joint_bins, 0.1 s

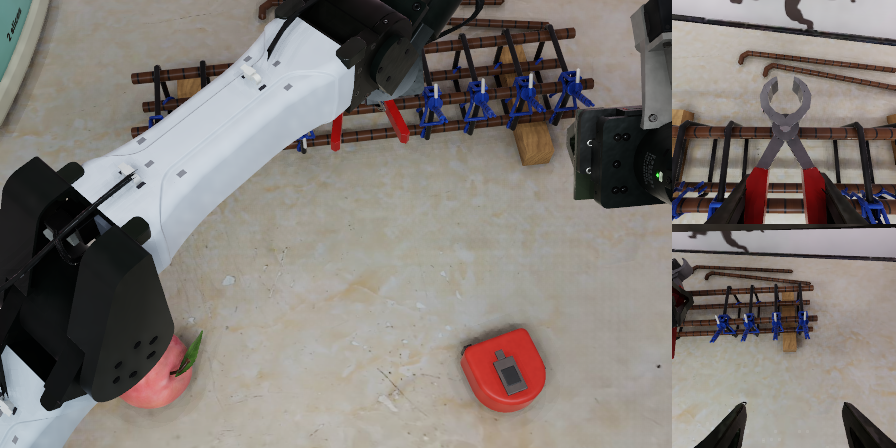R joints 14 71 58 -32 6 6, 351 -233 203, 71 6 -70, 9 -100 1, 74. L joints -41 143 138 -56 -28 -41, 493 -19 125, 64 9 -77, 14 -99 0, 50. Camera 4 -2 710, 47 0 -88, -1 -100 -1

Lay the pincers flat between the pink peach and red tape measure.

128 128 128 128 128 128 199 129 120 126 126 132 116 121
